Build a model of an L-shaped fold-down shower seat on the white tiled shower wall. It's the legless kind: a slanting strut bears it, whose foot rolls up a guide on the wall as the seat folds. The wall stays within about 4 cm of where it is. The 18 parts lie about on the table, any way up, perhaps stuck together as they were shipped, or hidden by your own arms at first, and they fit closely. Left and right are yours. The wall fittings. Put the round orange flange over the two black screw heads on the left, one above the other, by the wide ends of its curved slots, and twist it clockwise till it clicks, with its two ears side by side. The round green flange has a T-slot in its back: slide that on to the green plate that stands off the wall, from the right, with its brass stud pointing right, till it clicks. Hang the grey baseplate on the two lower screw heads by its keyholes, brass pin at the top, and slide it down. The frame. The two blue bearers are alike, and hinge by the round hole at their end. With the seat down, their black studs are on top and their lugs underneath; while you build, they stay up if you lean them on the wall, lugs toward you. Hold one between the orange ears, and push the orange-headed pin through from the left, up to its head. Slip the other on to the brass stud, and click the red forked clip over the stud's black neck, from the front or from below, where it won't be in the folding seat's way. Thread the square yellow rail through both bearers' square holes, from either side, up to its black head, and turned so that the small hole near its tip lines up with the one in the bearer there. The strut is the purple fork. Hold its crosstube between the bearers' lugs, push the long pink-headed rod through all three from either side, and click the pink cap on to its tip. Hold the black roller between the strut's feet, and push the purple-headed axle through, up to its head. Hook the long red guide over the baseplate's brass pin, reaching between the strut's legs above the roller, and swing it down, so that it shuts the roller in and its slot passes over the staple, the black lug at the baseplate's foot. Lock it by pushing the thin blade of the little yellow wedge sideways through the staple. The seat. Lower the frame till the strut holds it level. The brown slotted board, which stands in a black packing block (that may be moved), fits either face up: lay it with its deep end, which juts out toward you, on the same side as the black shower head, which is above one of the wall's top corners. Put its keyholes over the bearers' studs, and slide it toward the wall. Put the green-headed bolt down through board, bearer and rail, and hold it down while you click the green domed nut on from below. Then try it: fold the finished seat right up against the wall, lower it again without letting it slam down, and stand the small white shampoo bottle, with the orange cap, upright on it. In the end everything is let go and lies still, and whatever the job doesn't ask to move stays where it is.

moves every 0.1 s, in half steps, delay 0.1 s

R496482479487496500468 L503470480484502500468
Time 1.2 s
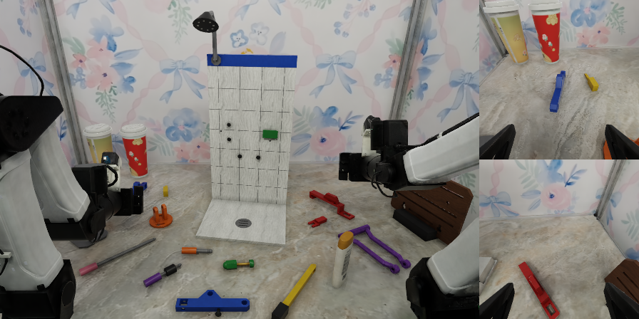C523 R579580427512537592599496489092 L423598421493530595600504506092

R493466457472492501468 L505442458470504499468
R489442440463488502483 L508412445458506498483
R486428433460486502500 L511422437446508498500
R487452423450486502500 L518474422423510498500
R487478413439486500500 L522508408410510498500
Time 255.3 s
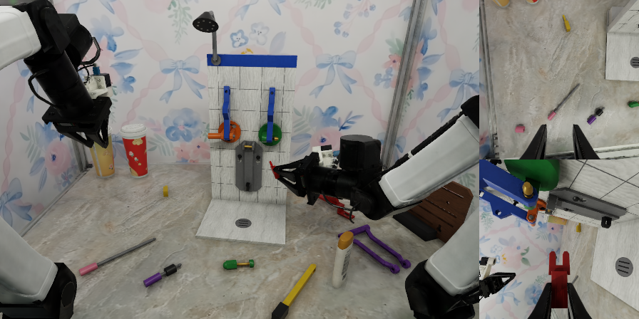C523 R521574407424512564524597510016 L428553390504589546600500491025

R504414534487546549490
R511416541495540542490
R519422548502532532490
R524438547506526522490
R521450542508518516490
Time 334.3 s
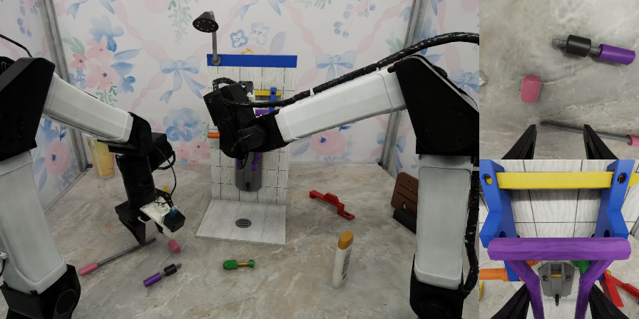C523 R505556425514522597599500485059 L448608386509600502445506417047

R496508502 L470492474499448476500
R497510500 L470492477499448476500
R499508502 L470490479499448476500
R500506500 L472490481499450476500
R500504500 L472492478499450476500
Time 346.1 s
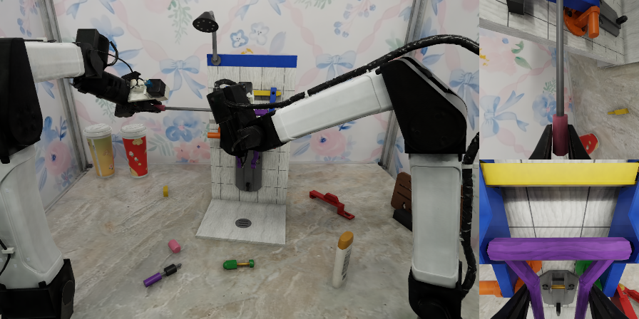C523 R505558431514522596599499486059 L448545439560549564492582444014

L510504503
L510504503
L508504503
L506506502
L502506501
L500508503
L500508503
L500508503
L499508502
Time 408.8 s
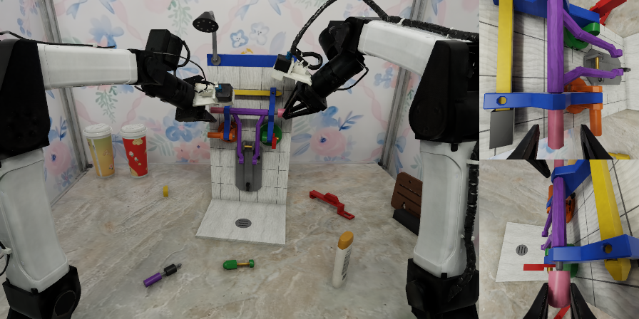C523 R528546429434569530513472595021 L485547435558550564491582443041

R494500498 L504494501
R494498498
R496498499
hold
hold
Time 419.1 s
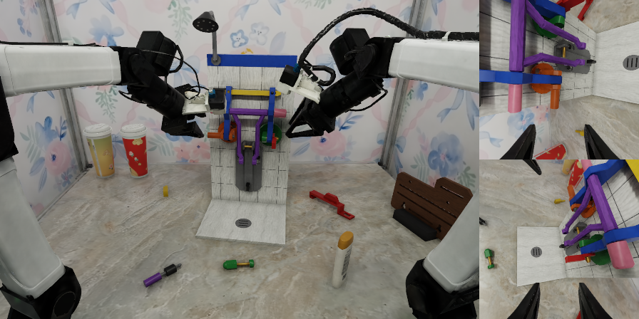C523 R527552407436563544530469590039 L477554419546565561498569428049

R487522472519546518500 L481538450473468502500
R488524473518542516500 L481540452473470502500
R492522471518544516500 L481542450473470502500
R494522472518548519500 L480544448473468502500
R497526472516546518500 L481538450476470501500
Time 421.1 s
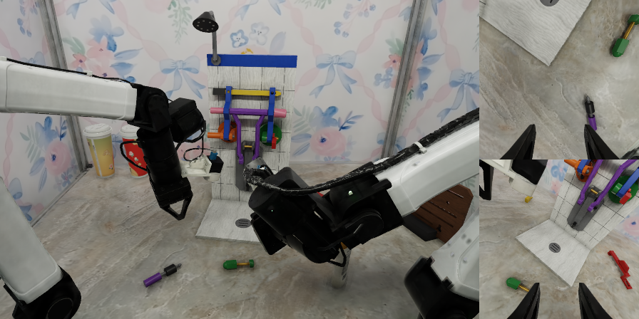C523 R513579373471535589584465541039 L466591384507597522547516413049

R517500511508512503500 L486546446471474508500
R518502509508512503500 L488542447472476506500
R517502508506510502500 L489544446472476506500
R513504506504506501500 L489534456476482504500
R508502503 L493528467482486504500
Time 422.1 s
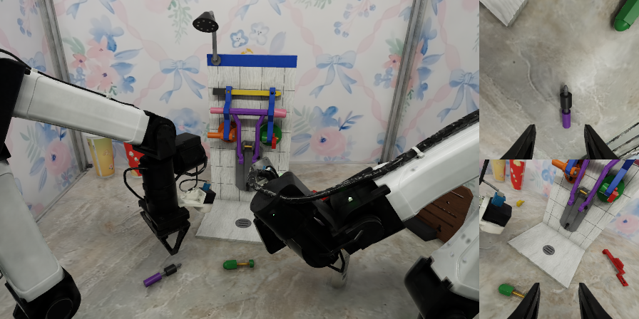C523 R515579374475530592587466535039 L463604374501600503562502421049

L500520487494496501500
L500520487493496502500
L500514490493496502500
L500510490496496502500
L500506490
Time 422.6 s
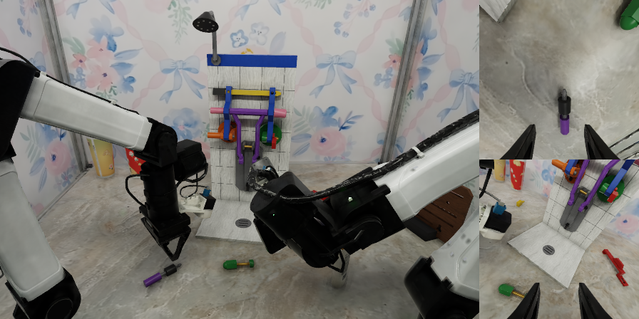C523 R515579374475530592587466535039 L463607373501600502563501422049

L499504489
L500500490
L500500490
L499500492
L498500493
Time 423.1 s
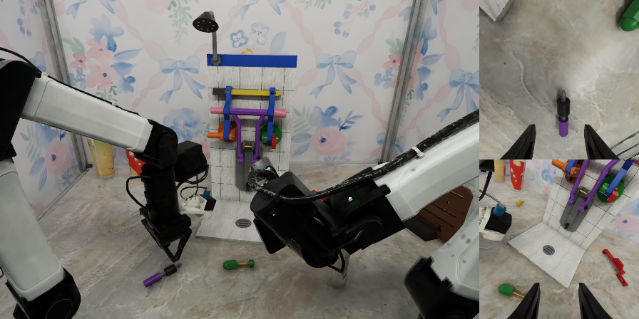C523 R515579374475530592587466535039 L464607373501600502564501423049

L496500492
L497500495
L498500496
hold
hold
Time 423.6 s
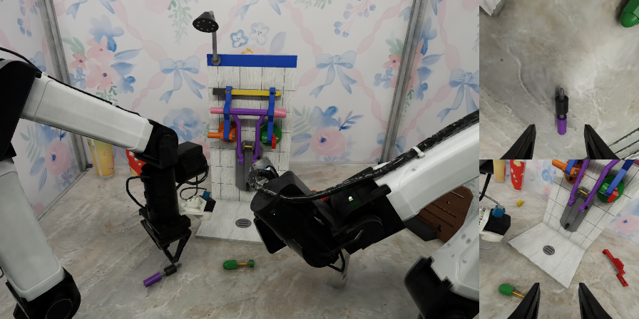C523 R515579374475530592587466535039 L463607372500600501564500423049

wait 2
L502514501
L503528500
L504528501
L506530505
L508526509
L508526509502498497500
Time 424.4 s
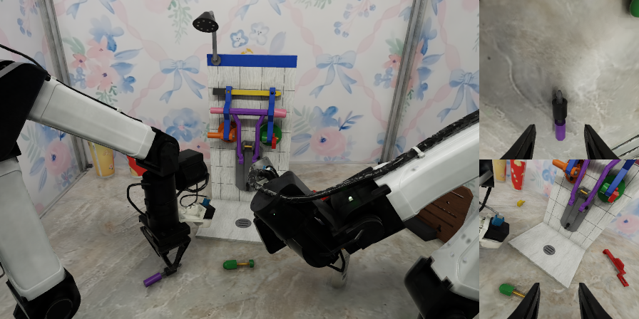C523 R515579374475531592587466535039 L463612371499600499564500423049

L507526508
L507522511
L505522509
L505520509
L505518509
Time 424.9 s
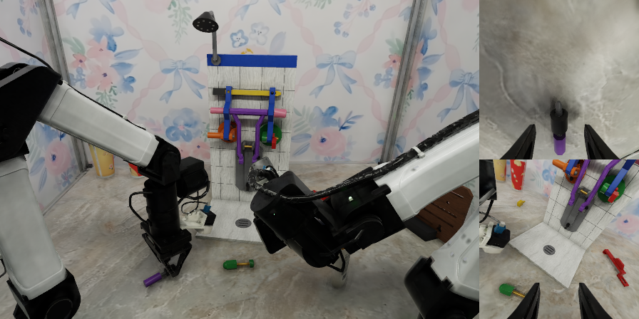C523 R515579374475531592587466535039 L463616371499600499564499423049

L505516509
L504512508
L502508507
L502506507
L502504507
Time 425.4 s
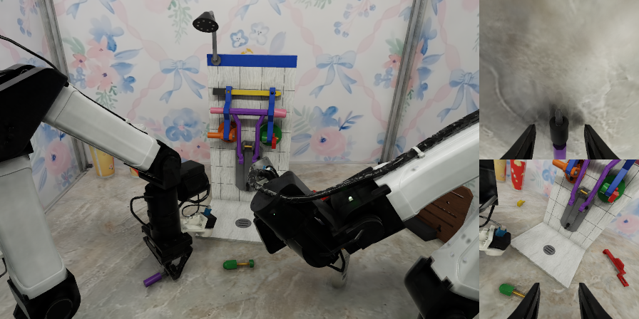C523 R515579374475531592587466535039 L463617371500600499564500423049

L502504504
L502504504
L500504503
L500504503
hold
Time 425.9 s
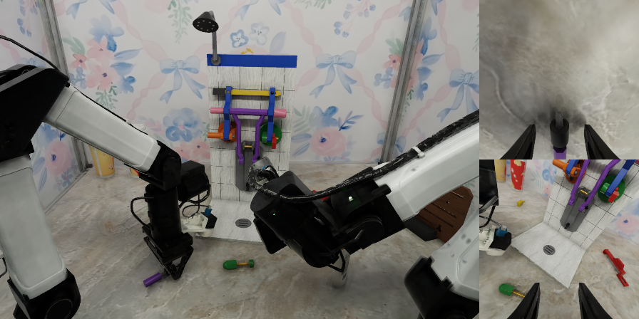C523 R515579374475531592587466535039 L464618372500600500564500423049

hold
hold
hold
hold
L498500499499500502460
L498500499499500502460
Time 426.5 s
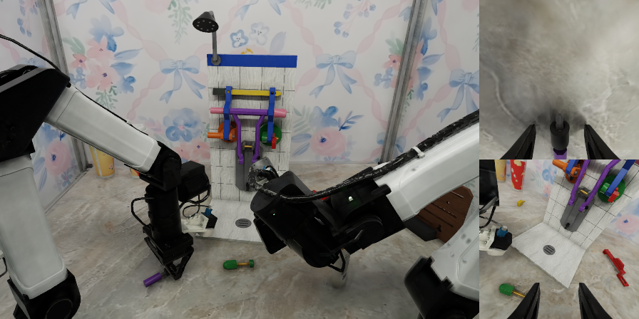C523 R515579374475531592587466535039 L464618372501600500564500423030

L500498500500500500480
L500498500500500500492
L500498500500500500492
L500498500500500500492
hold
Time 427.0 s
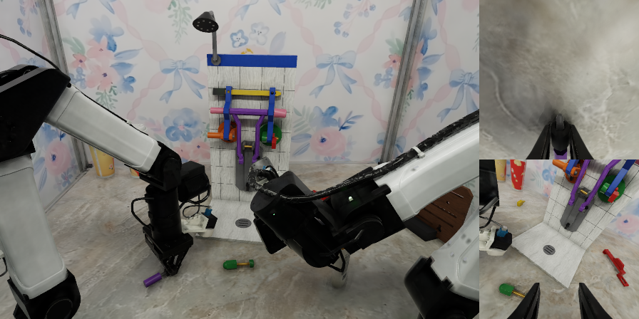C523 R515579374475531592587466535039 L464618372500600500564500423018

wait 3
L498476499
L498454499
L500434500
L503420505
L517428511501490496490
L526440513498478493490
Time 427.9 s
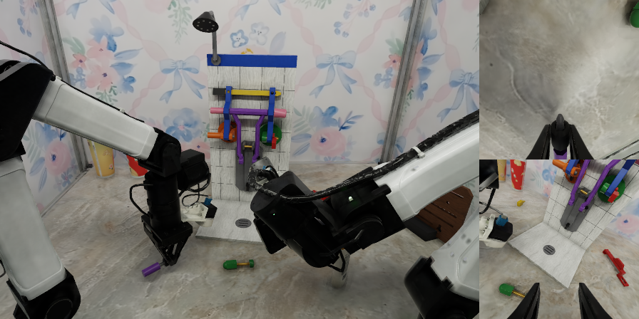C523 R515579374475531592587466535039 L464609373501600500565500424018

L540452521495466491490
L550462524491456488490
L559468526490450487490
L563468527491448485490
L566466529492446484490
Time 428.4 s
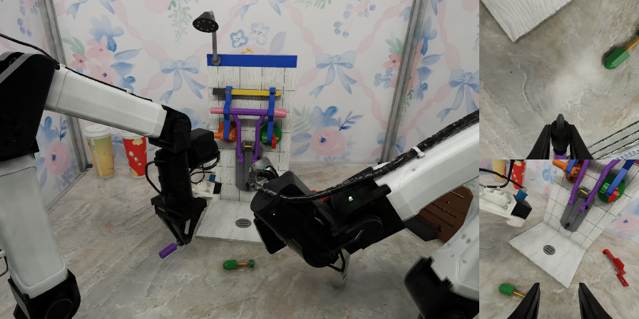C523 R515579374475531592587466535039 L473601378507600498582493443018

L565466531492446481490
L565466533492446481490
L567466532491446483490
L568466533492444484490
L568466533492444484490
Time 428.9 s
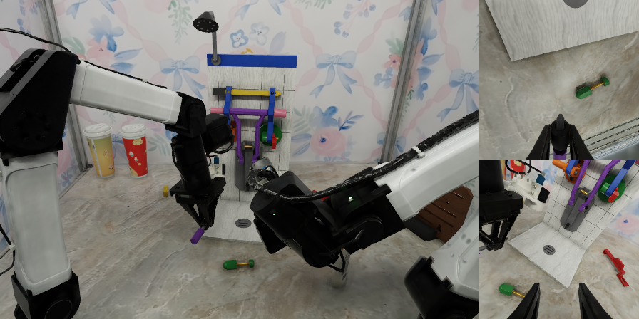C523 R515579374475531592587466535039 L485595385518598498595482473018

L567466532492444484490
L567466535491444483490
L566466536492444481490
L566466536492446481490
L549476525496460486490
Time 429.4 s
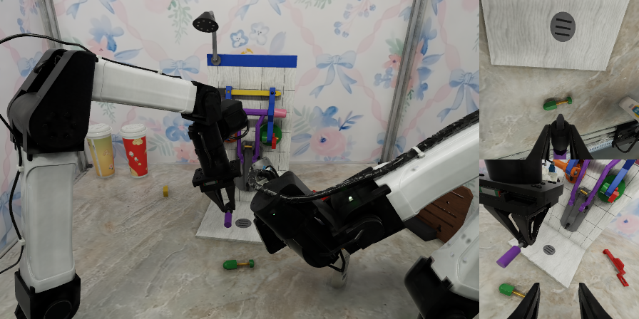C523 R515579374475531592587466535039 L496590392527596501596473507018

L549476525497464488490
L546478526497466488490
L548476530499468489490
L538480522500476490490
L531482509501482493490
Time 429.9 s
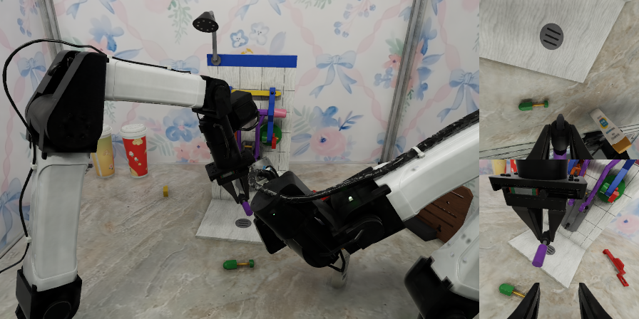C523 R515579374475531592587466535039 L503586395531595504591469527018

L527484501502488494490
L527482498502490494490
L526482500505492494490
L523480500505492494490
L523478500505494494490
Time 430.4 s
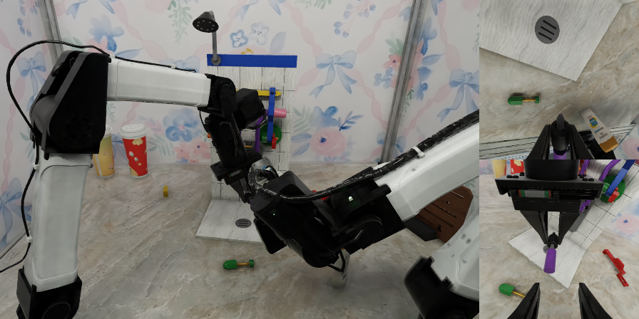C523 R515579374475531592587466535039 L506586393532595504589469534018

L521478499505494494490
L518478504507496495490
L515480507507498495490
L513480510508500496490
L511480511509500495490
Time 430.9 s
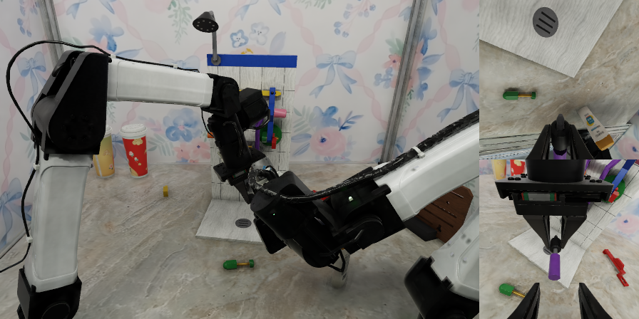C523 R515579374475531592587466535039 L508585392533594504588468536018

L510482510508500496490
L510484510508500496490
L508486509508500496490
L505490507505500497490
L503492505
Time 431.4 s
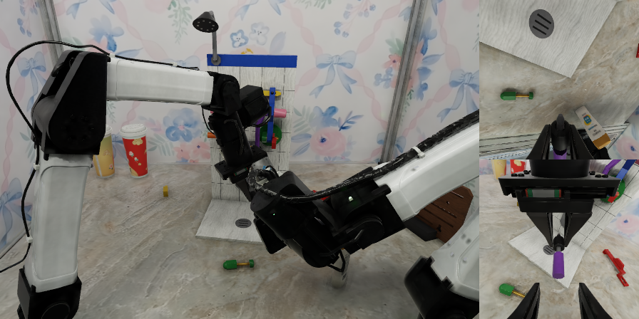C523 R515579374475531592587466535039 L508584392533594505587467536018

L502494504
L500494503
L500494503
L499494502
L500494500
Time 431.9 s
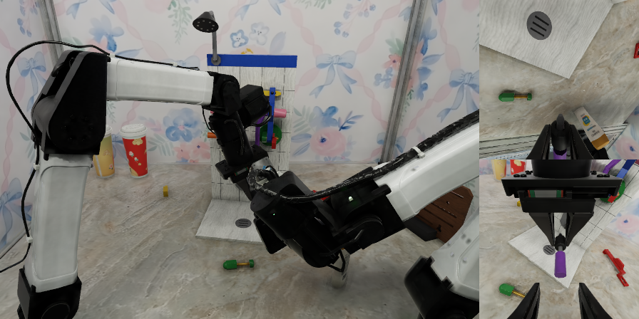C523 R515579374475531592587466535039 L509584393534594506587466535018

L498496499
L500496500
L500496500
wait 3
R497504513
R496508528501502498500
R493510525
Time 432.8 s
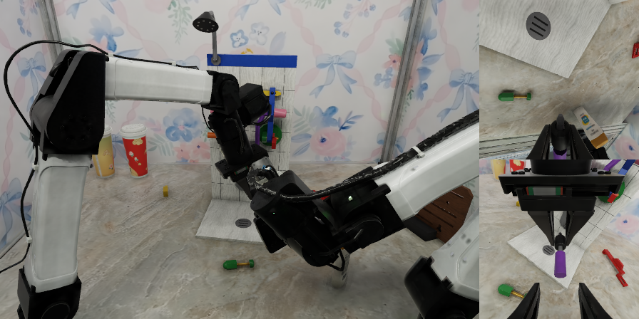C523 R515579376476530592588466534039 L509583393534594506587466535018

R490516523
R488522519
R491524521
R489522517
R489522514497494498500
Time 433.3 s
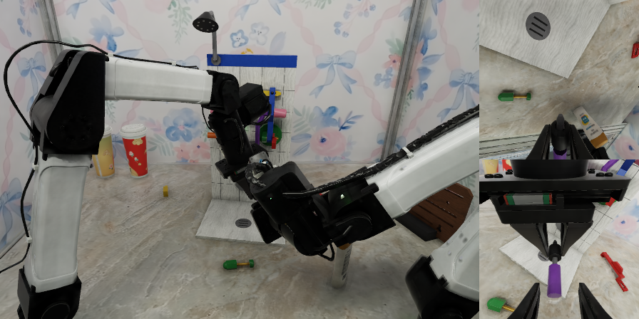C523 R514579381477530593588466532039 L509583393534594506587466535018

R490522513
R491522511
R491522508
R492522507
R495520503
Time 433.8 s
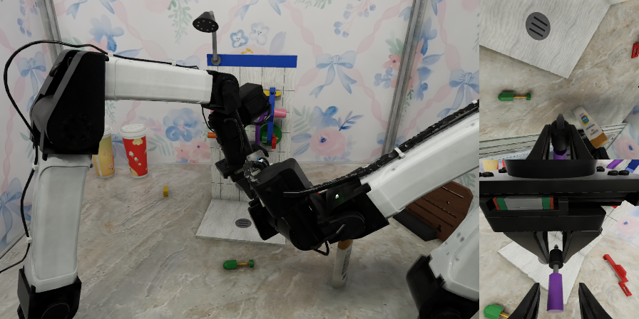C523 R513580384477530592588466533039 L509583393534594506587466535018

R496520502
R497520498
R498520499
R500520497
R500520497
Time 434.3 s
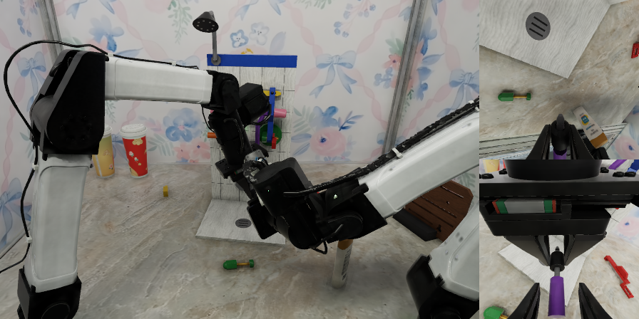C523 R513580384476530592588466534039 L509583393534594506587466535018

R500516497
R498508499
hold
hold
hold
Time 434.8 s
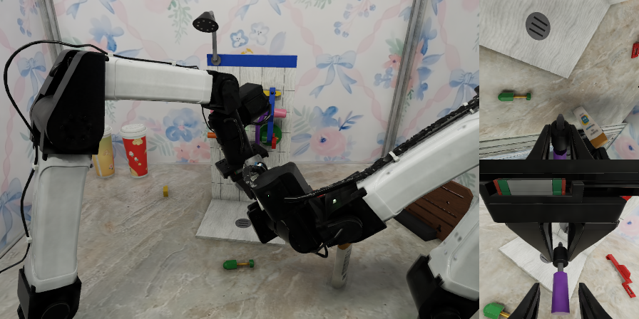C523 R512582384475531592587466535039 L509583393534594506587466535018

hold
R500502500500500500468
R500502500500500500468
R500502500500500500484
R500500500500500500493
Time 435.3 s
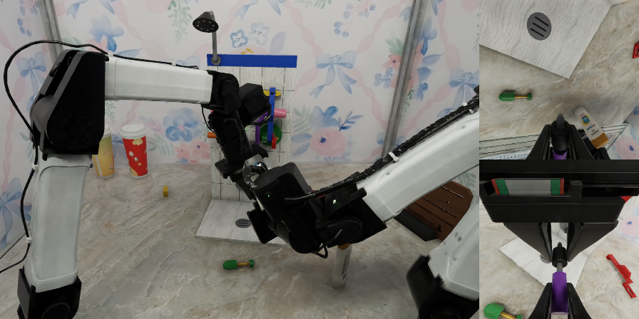C523 R512582384475531592587466535015 L509583393534594506587466535018

R502500501500500500493
R500500500500500500493
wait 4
R507500485
R512498469
R515500471
R519498466
R518498468
R518498464 L499500504
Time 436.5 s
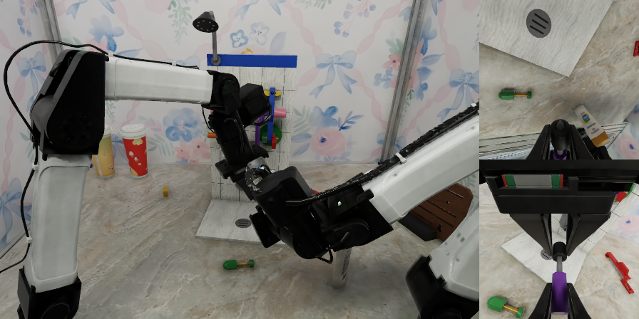C523 R514582381476531592587466534015 L510583391534594505588466535018

R515498471 L497500508
R511498473 L493500515
R511498473 L490500520506496502490
R512498471 L487500523508494503490
R512498471 L486500527508494503490
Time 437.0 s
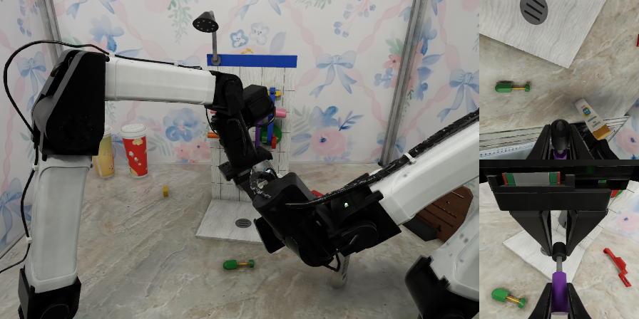C523 R516582377476531592588467534015 L511583388536593501588466533018

R511498470 L484500533509492505490
R509498472501498493490 L482500536510492503490
R510498477501498493490 L481500541512490504490
R509498482501498493490 L480500545515490504490
R507498485501498493490 L479500550516488505490
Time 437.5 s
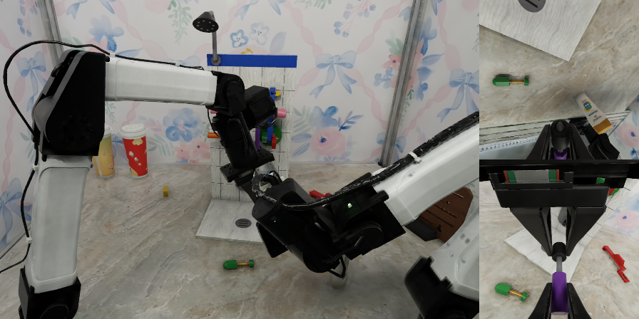C523 R516582375477531592589468533015 L512583386537593497588466533018

R506498487502498494490 L478502551516488505490
R506498487501498496490 L478502551516488505490
R506498487502498494490 L478502551516488505490
R506498487502498494490 L478502551516488505490
R506498487501498493490 L478502551516488505490
R506498487501498493490 L478502551518488506490
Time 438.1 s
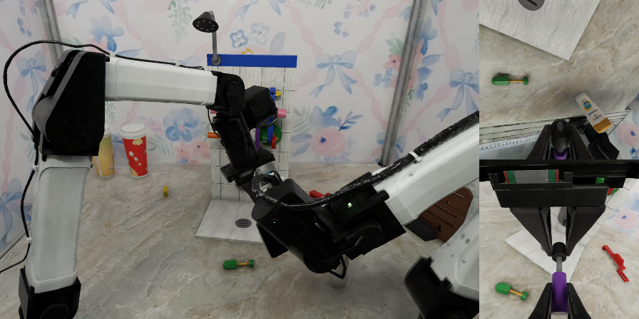C523 R517582375477531592589468533015 L512583385537593497588466533018

R506498487501498493490 L478502551519486508490
R504500488502496494490 L476502553521486509490
R504500488502496494490 L476502553524486509490
R504500488502496494490 L476502553525484510490
R504500488502496494490 L475502554527484511490
R504500488502496494490 L475502554528484509490
